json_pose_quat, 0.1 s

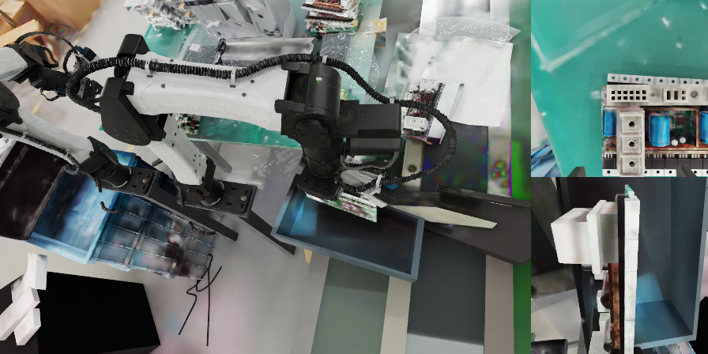R 17 -466 128, -12 3 -99, -97 21 12, 7. L 239 299 92, 39 -14 -91, -32 -95 1, 52. Camera -169 -576 668, 31 39 -87, 26 -91 -32
{"right": {"position": [0.017, -0.466, 0.128], "rotation": [0.036, 0.628, -0.776, -0.050], "gripper": 0.007}, "left": {"position": [0.239, 0.299, 0.092], "rotation": [0.039, 0.964, -0.158, 0.209], "gripper": 0.052}}

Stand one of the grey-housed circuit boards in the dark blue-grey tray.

{"right": {"position": [0.018, -0.474, 0.113], "rotation": [0.038, 0.634, -0.771, -0.045], "gripper": 0.000}, "left": {"position": [0.239, 0.295, 0.084], "rotation": [0.043, 0.965, -0.154, 0.206]}}
